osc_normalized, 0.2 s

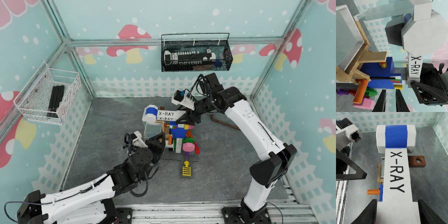R 327 -4 319, 10 76 -64, 99 -12 2, 60. L 255 67 275, 91 -39 -15, 8 -20 98, 17. Camera -121 48 892, 63 -1 -77, -1 -100 0

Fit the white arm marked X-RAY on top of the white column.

[-0.008, -0.137, 0.078, -0.004, 0.015, -0.018, -0.19, 0.000, 0.000, 0.000, 0.000, 0.000, 0.000, 0.64]
